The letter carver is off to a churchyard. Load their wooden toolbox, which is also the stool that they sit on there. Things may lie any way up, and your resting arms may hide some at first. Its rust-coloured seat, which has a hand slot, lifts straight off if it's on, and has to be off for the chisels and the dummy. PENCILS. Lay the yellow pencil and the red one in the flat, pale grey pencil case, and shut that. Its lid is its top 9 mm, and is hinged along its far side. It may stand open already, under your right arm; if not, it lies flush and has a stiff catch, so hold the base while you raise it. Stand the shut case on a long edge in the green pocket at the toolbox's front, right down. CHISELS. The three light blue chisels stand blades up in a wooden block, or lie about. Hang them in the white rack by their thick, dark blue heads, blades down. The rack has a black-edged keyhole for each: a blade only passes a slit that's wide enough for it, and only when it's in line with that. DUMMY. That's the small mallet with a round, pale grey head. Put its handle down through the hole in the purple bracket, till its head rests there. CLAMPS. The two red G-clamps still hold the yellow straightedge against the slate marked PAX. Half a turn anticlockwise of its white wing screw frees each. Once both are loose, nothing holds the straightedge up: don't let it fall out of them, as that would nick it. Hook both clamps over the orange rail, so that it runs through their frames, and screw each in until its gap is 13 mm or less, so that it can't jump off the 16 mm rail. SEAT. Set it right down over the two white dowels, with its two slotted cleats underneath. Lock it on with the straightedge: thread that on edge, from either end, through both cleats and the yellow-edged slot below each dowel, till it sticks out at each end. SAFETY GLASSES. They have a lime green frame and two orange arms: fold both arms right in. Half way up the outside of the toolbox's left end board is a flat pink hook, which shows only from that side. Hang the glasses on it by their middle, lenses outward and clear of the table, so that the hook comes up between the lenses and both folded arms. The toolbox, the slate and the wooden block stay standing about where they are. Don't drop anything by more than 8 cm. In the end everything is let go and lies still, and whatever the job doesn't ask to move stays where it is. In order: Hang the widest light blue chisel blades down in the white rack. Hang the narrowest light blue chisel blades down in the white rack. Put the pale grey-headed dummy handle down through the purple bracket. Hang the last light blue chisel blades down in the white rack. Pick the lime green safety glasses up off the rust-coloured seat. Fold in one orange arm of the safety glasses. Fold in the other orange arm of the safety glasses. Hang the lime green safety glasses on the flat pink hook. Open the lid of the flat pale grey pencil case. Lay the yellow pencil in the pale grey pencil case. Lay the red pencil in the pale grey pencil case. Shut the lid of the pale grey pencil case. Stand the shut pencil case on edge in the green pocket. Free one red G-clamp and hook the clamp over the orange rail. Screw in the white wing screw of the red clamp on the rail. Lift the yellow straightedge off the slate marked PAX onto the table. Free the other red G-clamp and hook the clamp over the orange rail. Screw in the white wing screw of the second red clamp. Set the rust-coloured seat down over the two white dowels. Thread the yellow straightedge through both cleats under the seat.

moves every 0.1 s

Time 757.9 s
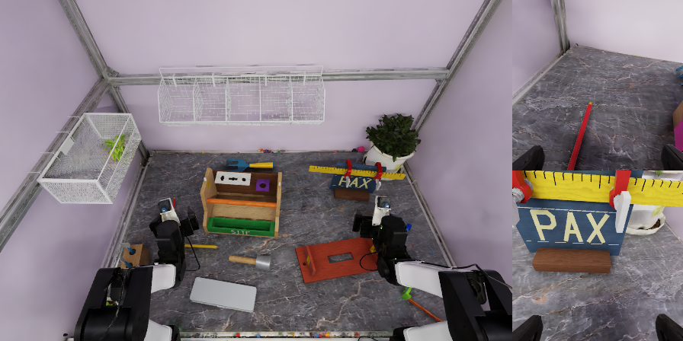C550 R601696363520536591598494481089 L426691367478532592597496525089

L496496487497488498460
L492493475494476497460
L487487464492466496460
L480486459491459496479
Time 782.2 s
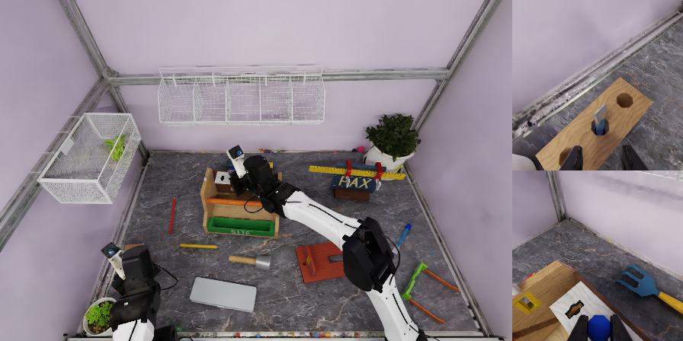C550 R483669394445536575581500559017 L404685317442562552566499575029

R498528502497500498490
R498527502497500497490
R498525502497500497490
R498523502498500497490
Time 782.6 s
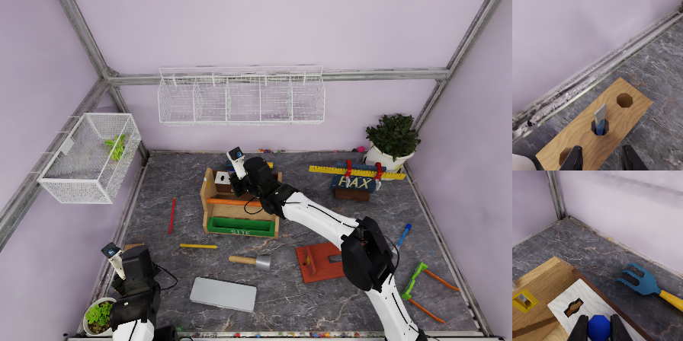C550 R482671394445537575581500559017 L404685317442562552566499575029

R498521502498499498490
R498521502498499498490
R498518501
R498512500
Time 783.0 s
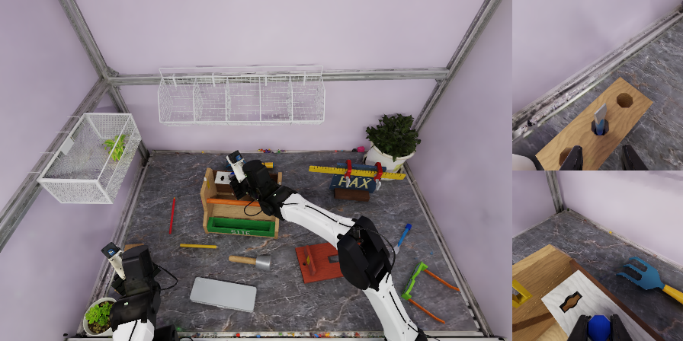C550 R482676395446540574581500559017 L404685317442562552566499575029

R499502500
R499495500
R499495500
R500496500
R500496500
R500496500
R500496500
R500497500
R500497500
R500497500
R500497500
R500497500
R500497500
R500497500
R500497500
R500497500
R500497500
R500497500
R500497500
R500498500500500500514
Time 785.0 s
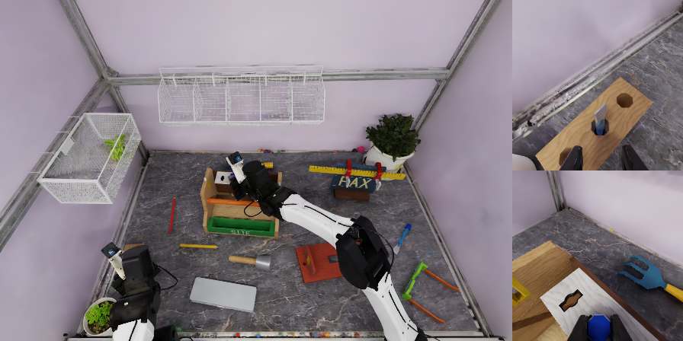C550 R482677395445539574580500559017 L404685317442562552566499575029

R500498500500500500511
R500497500500501500509
R500497500
R501498500
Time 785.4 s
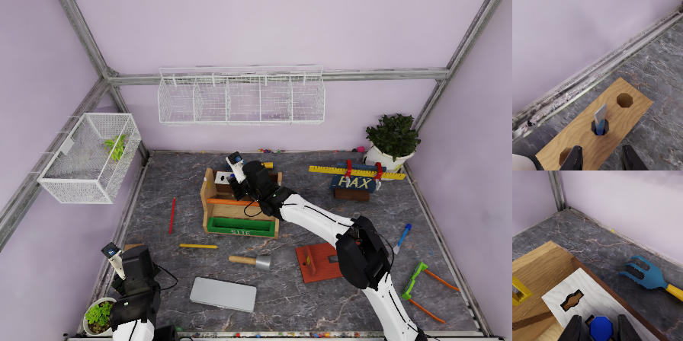C550 R482677395445539573580500560027 L404685317442562552566499575029

R501498501
R506482492
R511467482500500500500
R512468484
R510476488
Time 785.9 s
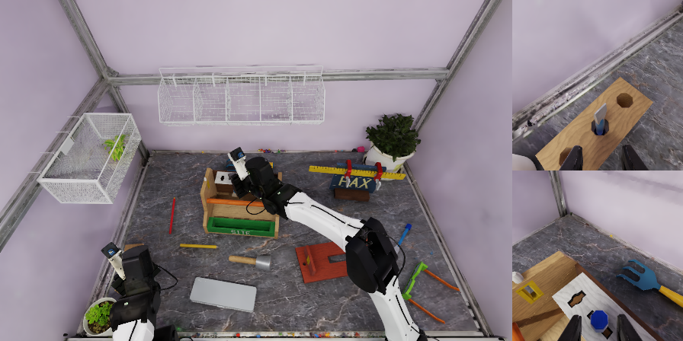C550 R484667392444537574580501560027 L404685317442562552566499575029

R505495493
R502516496497500497500
R502522496496500496500
R502521497496500496500
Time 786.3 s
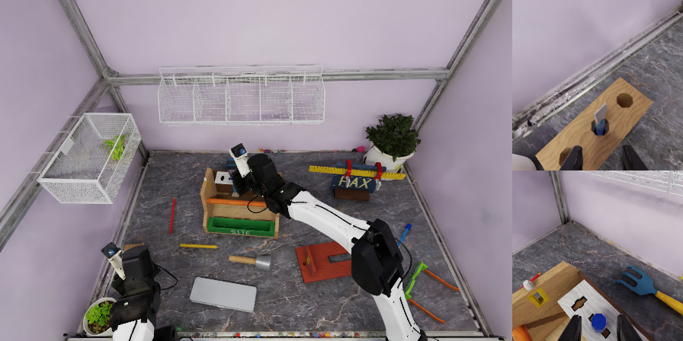C550 R485665391444536574580501560027 L404685317442562552566499575029

R501517497497500497500
R500511498
R499508499
R499504500
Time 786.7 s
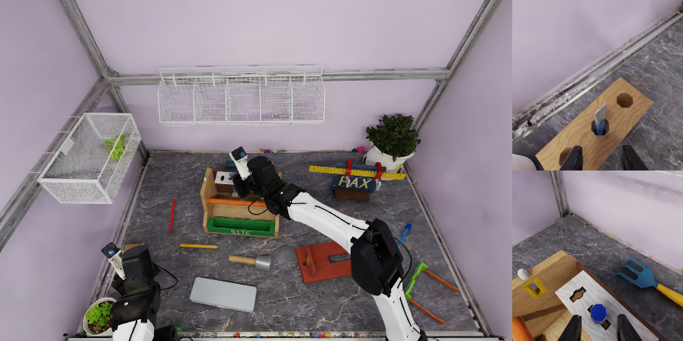C550 R485668391445539574580501560027 L404685317442562552566499575029

R499502500
R499502500
R499502500
R499502500
R499502500
R499502500
R500502501
R500502501
R500502501
R500502501
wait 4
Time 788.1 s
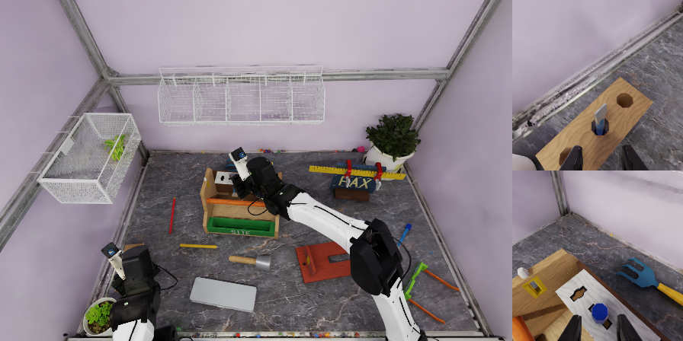C550 R485668391445539574580501560027 L404685317442562552566499575029

hold
hold
L495507504
L491512507
L488515510
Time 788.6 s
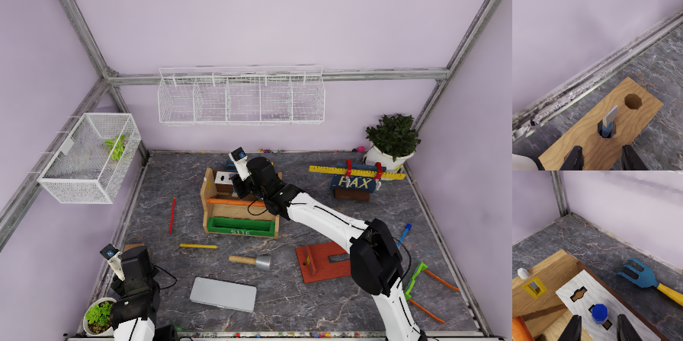C550 R485668391445539574580501560027 L402688317440563549564501577029

L494509512
L496504515504504500500
L497501516505504500500
L496503514504503500500
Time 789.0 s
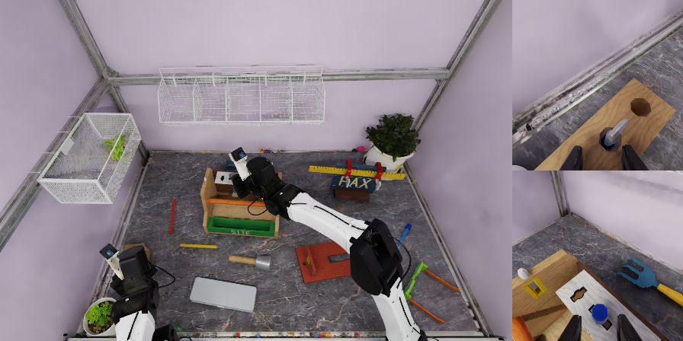C550 R485668391445539574580501560027 L400691319440563549563501577029

L496505513503503500500
L496504512503504500500
L496503512503504500500
L497502512503504500500
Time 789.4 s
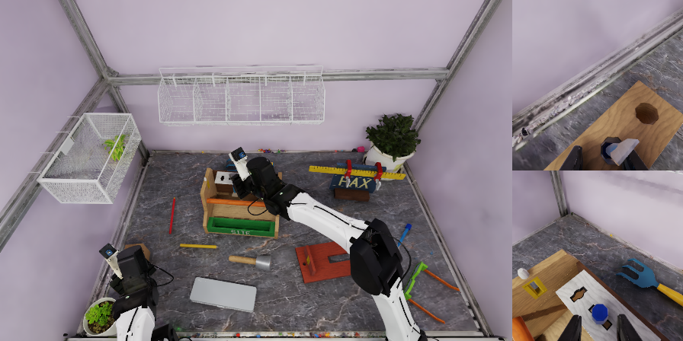C550 R485668391445539574580501560027 L398693320440563549563501578029

L499501512503504500500
L501500510503503500500
L502498508502503500500
L502499506502503499500
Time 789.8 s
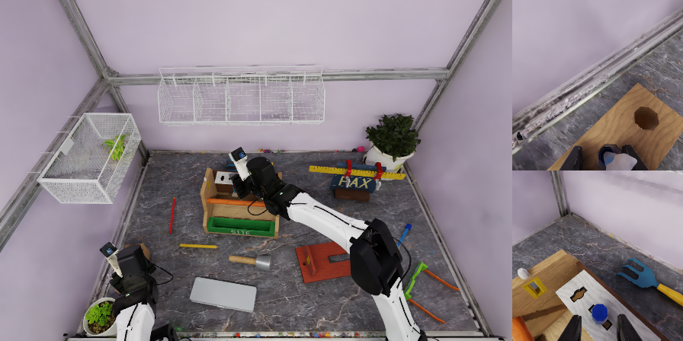C550 R485668391445539574580501560027 L397694321440563549564501577029

L502500505501503499500
L502499506501503499500
L502499505
L501499504
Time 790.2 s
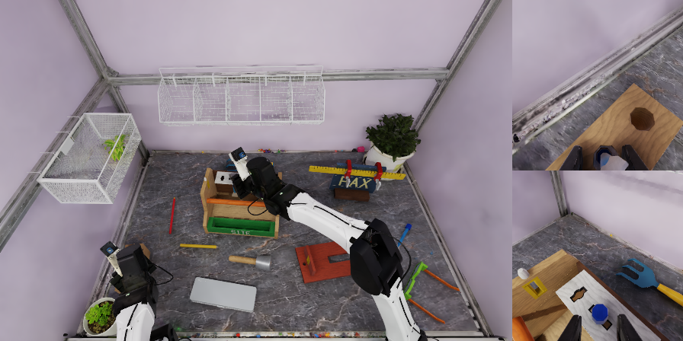C550 R485668391445539574580501560027 L397694322441563550565500576029

L501499502
hold
hold
L500500500500500500470
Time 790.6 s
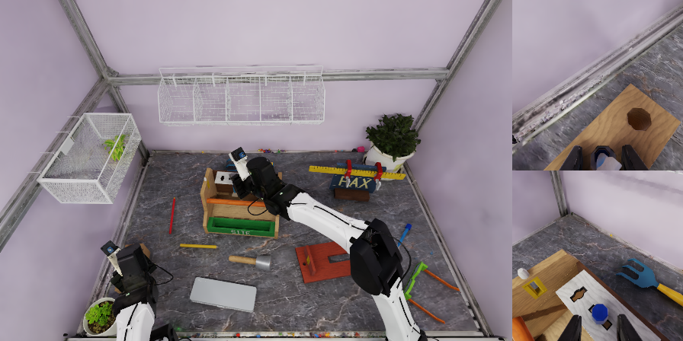C550 R485668391445539574580501560027 L398694322442563551566499575020

L500500500500500500470
L500500500500500500488
L500500500500500500492
L500500500500500500492
L500500500500500500492
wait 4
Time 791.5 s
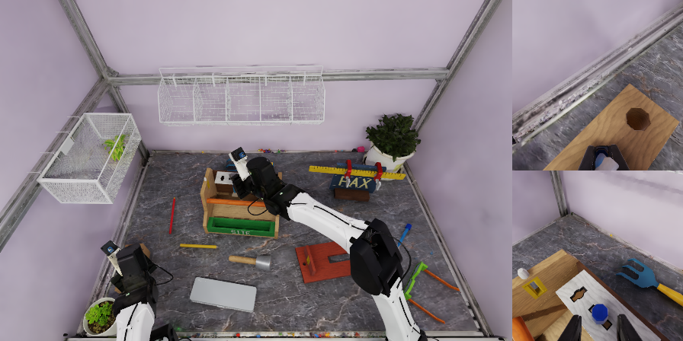C550 R485668391445539574580501560027 L398694323442563551566499575008

R500500500500500500517 L500480499
R500500500500500499517 L500461499
R511496479501506507510 L500445499
R522493460502511514500 L500441498
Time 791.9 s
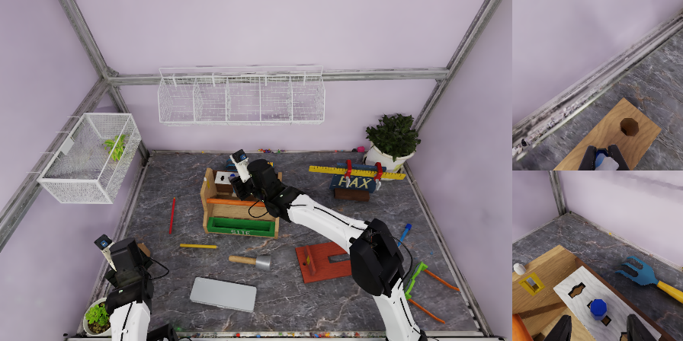C550 R487674388447541574582501558043 L397683323442563552566499575008

R531483442502515521500 L506455498
R527449440508518530500 L512466499
R525436442508519540500 L529478503500500493492
R525434446506519548500 L541484505501500487492
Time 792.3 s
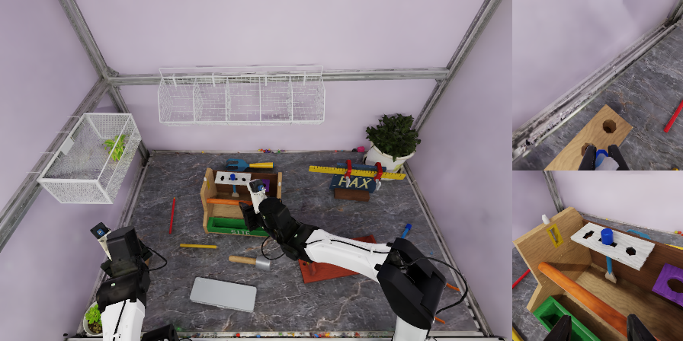C550 R495674365451532581587517546043 L404672326447564556570496572008

R522437451502516554500 L551481510503499475492
R518439455498514558500 L555478512505498465492
R513441459496511561500 L560479515506498457492
R511443460494508562500 L566481516506501452492
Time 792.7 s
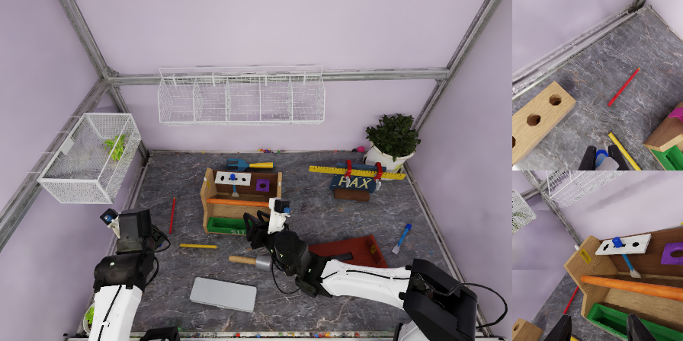C550 R498667348451510587575556535043 L420664332471574561567471568008

R508450465492506562500 L572483517505503449492
R506456469490504562500 L574478518506504448492
R501465478487502561500 L577475521507505448492
R496477484485500560500 L577473522507505448492
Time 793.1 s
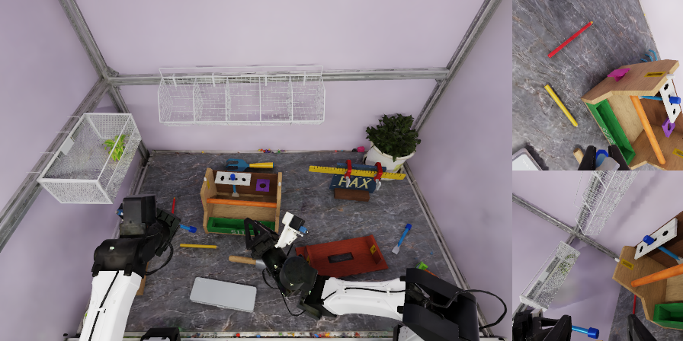C550 R494659338454491588533590527043 L440660338510576564548440564008

R488487502485498553500 L577468524508505448492
R481488516485497548500 L576462528510505448492
R482479523491498535500 L561464524510504457492
R486472522496498525500 L546470519508503467492
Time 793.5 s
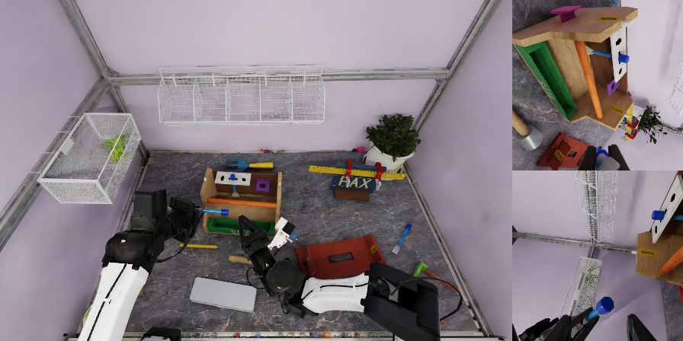C550 R487660340458484589495599515043 L461653344544560567519421558008

R495477515499499514500 L527482512505502479492
R497485508499499507500 L516489507503501487492
R495491502500498503500 L509494504502501493492
R495492501 L507497502501501495492
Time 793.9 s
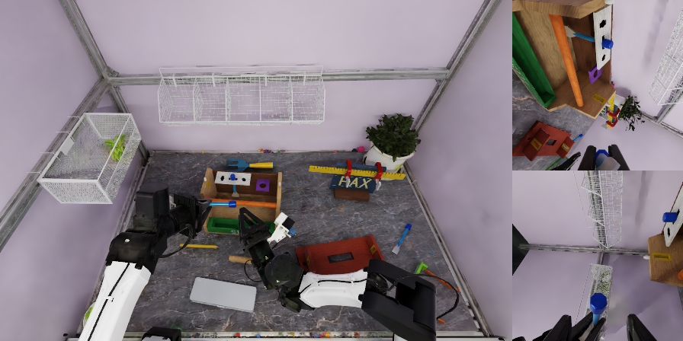C550 R487657343460482590487598514043 L465650346551552569509418556008

R495492501 L506498501501501497492
R495493501 L505499501
R495494501 L504500500
R497497501 L502500500
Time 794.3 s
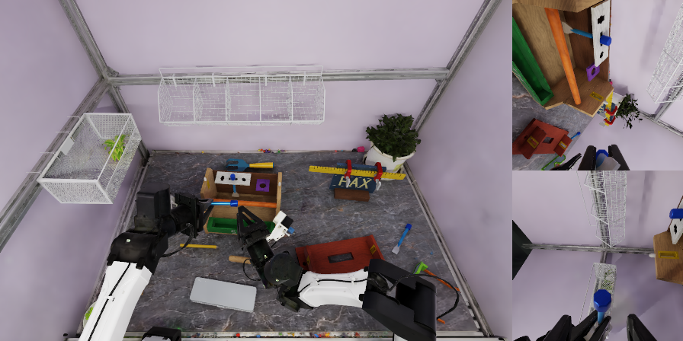C550 R486655343459480589485598515043 L466650347552551568508417556008

hold
hold
hold
hold
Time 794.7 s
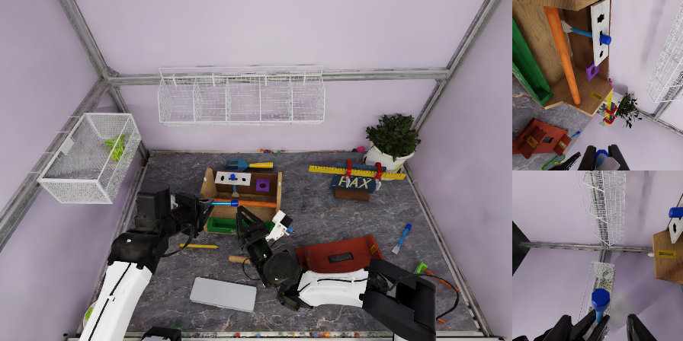C550 R485655343459481589487598514043 L466650347553550568507417555008

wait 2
R498498504
R496497509
R494497511
R494501508
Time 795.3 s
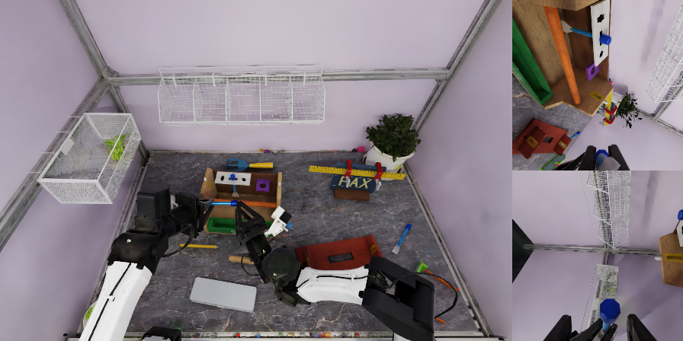C550 R485653346460480589485598515043 L466650347553550568507417555009

R494505506
R494505505
R494503507499500500500
R494503508
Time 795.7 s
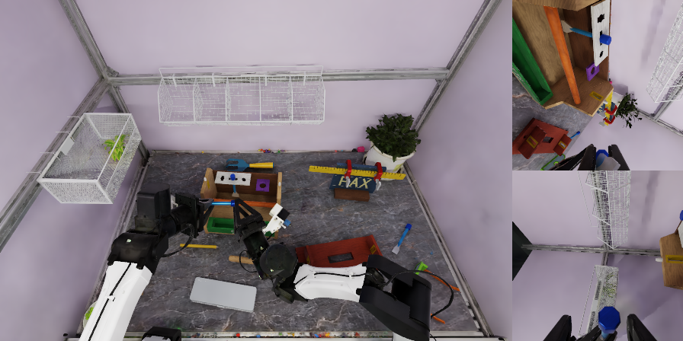C550 R483653348460480589485598515043 L466650347553550568507417555009

R494503508
R495505505
R497505503
R498505501
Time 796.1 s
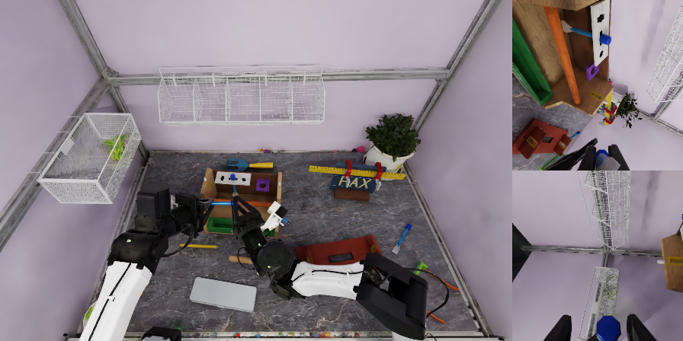C550 R482653349460480589485598515043 L466650347553550568507417555008

R498504500
R499504500
R499504500
R499504500
R499503500
hold
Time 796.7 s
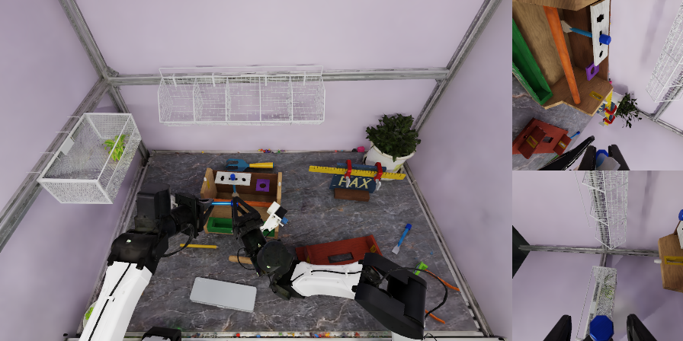C550 R482654350459481589485598514043 L466650347553550569507417555008

hold
hold
R500500500500500500460
R500500500500500500460
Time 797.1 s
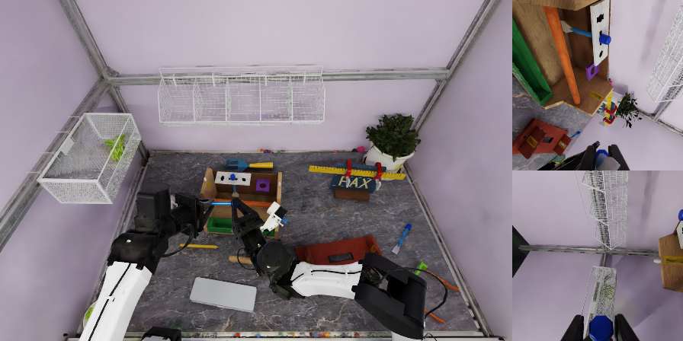C550 R482654350459481589485598514020 L466650347553550569507417555008

R500500500500500500477
R500499500501499500485
R500499499501499500485
R500498499501499500485
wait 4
L500500500499500500532
L500501500499500500532
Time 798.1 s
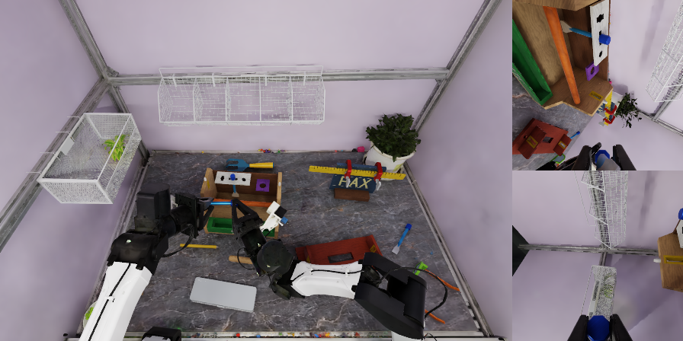C550 R482654350458481589485598514016 L466650346553550568507417555027

L500500500500500500524
R502500500
R503501501
R503501501
R503501501 L492491490
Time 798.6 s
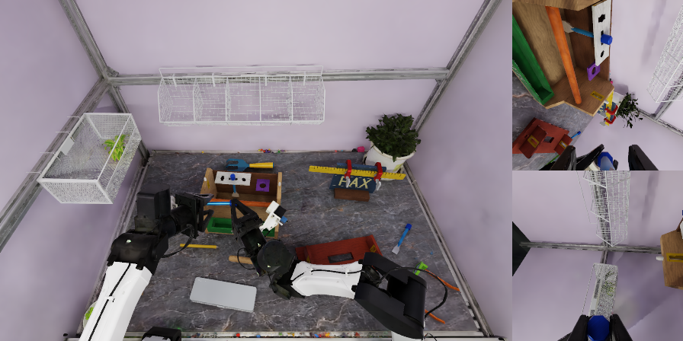C550 R481653349457480588485598515016 L466650346553551568508417556039

R503502501 L484483480
R503501501 L478476469
R502500501 L477470464
R502496513504499486490 L488478473
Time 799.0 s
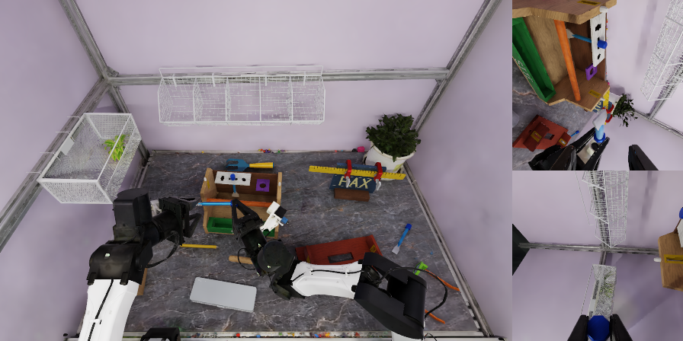C550 R482654350458481589487598515016 L458643339550549571506416554039

R502492526509496472490 L497490482498503500500
R501489535513493460490 L503500491497503499500
R498480536515490455490 L503501496497502499500
R491476531516487452490 L502498498
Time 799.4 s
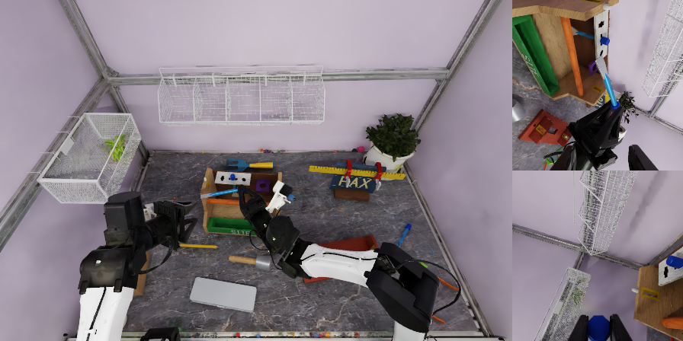C550 R488653364452490587522595523016 L458643336551551569507417556039

R487479527516485450490 L501497499
R488486526515485448490 L501496500
R491492527515486446490 L500496501
R493495528514486446490 L500497501
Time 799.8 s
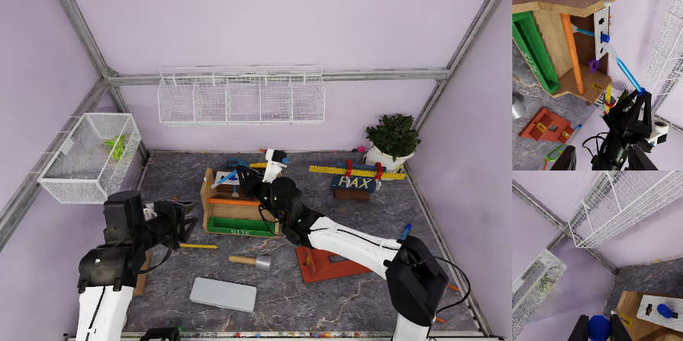C550 R490644376443502582559570540016 L458642336553551568507417556039

R493500529513486445490
R493511531512487444490
R495521531510488442490
R496535525506490447490
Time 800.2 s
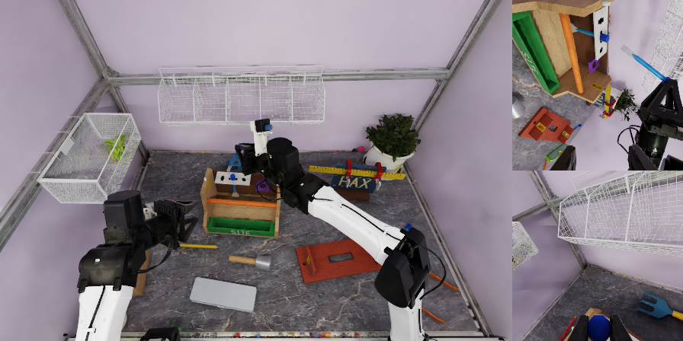C550 R491636390442518579580528553016 L458642336553551568507417556039

R498542519504491454490
R499544508499493468490
R500539502497495479490
R501525499497497489490
